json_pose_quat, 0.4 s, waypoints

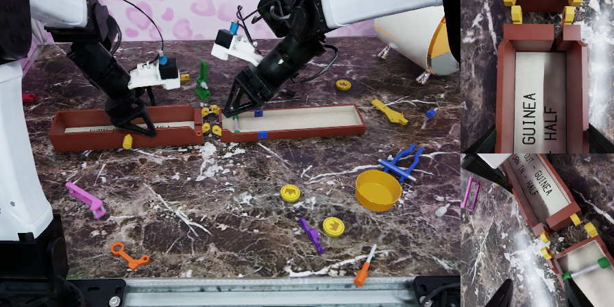R 335 45 91, -8 68 -72, 83 -35 -43, 47. L 359 212 45, 1 -48 -88, -100 -8 3, 72. Camera -219 45 540, 70 1 -72, 0 -100 -2
{"right": {"position": [0.335, 0.045, 0.091], "rotation": [0.343, -0.809, -0.455, -0.141], "gripper": 0.047}, "left": {"position": [0.359, 0.212, 0.045], "rotation": [0.179, 0.715, -0.653, 0.171], "gripper": 0.072}}

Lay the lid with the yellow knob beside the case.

{"right": {"rotation": [0.341, -0.810, -0.456, -0.140], "gripper": 0.046}, "left": {"position": [0.360, 0.208, 0.044], "rotation": [0.180, 0.716, -0.653, 0.172], "gripper": 0.031}}
